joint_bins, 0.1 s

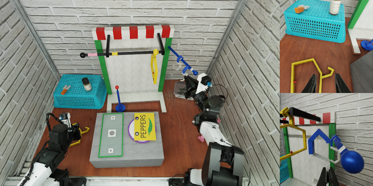R joints -13 79 42 57 -38 13, 411 -289 363, 85 45 27, 46 -89 1, 5. L joints -12 36 18 -14 -14 -14, 261 288 146, 85 6 -52, 12 -99 8, 30. Camera -115 -57 903, 62 0 -78, 0 -100 1

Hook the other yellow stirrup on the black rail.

128 128 128 128 128 128 0 139 130 124 129 133 131 87
